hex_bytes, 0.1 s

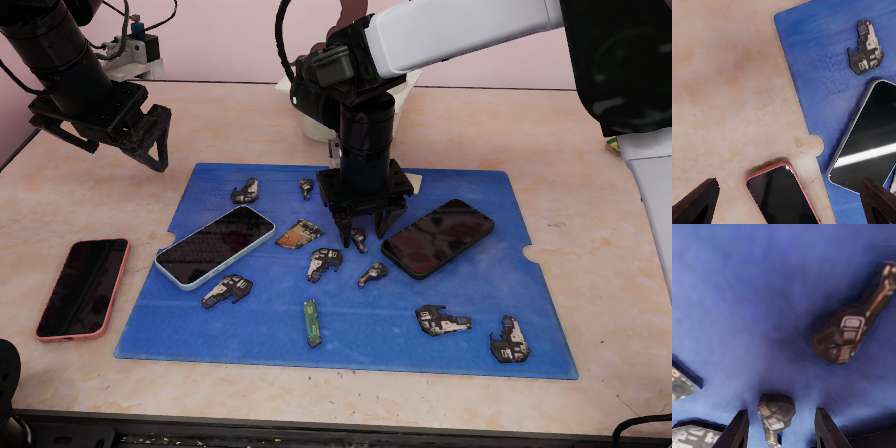R 34 429 449, 1 100 -1, 96 -1 27, 42. L -255 318 475, 4 96 28, 94 6 -34, 92. Camera 445, 0 68 74, 100 0 0

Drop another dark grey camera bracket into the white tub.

7EE80B8218008008008C7800800800800800800005
